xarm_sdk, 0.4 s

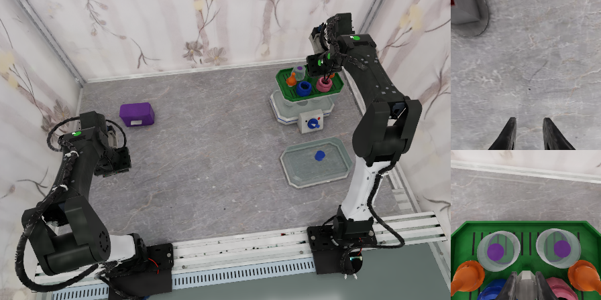R 514 -308 193, 52 7 -85, 12 -99 0, 20. L 268 348 106, 16 2 -99, 15 -99 0, 28. Camera -108 42 872, 46 -3 -89, -11 -99 -2
right.set_servo_cartesian([513.6, -308.4, 193.2, -179.7, -31.6, 6.6])
right.set_gripper_position(175)
left.set_servo_cartesian([267.8, 347.6, 105.7, 179.8, -9.4, 8.8])
left.set_gripper_position(243)

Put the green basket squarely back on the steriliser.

right.set_servo_cartesian([511.6, -307.2, 199.9, -179.8, -32.4, 6.6])
right.set_gripper_position(71)
left.set_servo_cartesian([268.0, 347.6, 105.8, 179.8, -9.5, 8.8])
left.set_gripper_position(244)
